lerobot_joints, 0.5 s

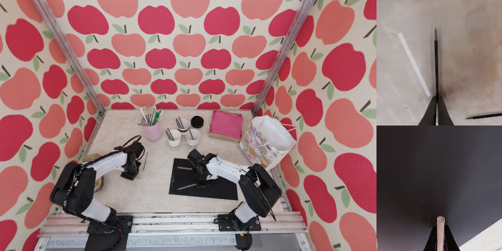R joints 41 90 50 -45 -9 116, 184 -112 20, -4 16 -99, -96 -26 0, 7. L joints -20 91 49 -51 -5 -92, 232 242 15, 0 11 -99, 95 -31 -3, 2. Camera -114 -48 890, 63 -2 -78, -1 -100 1
{"right_j1.pos": 40.7, "right_j2.pos": 89.9, "right_j3.pos": 49.7, "right_j4.pos": -45.0, "right_j5.pos": -8.9, "right_j6.pos": 115.7, "right_grip.pos": 8, "left_j1.pos": -19.6, "left_j2.pos": 91.0, "left_j3.pos": 49.3, "left_j4.pos": -50.6, "left_j5.pos": -5.3, "left_j6.pos": -92.2, "left_grip.pos": 2}

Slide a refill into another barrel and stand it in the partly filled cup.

{"right_j1.pos": 37.5, "right_j2.pos": 85.2, "right_j3.pos": 55.8, "right_j4.pos": -54.5, "right_j5.pos": -14.6, "right_j6.pos": 88.8, "right_grip.pos": 0, "left_j1.pos": -19.6, "left_j2.pos": 87.8, "left_j3.pos": 53.3, "left_j4.pos": -55.8, "left_j5.pos": -1.6, "left_j6.pos": -90.5, "left_grip.pos": 0}
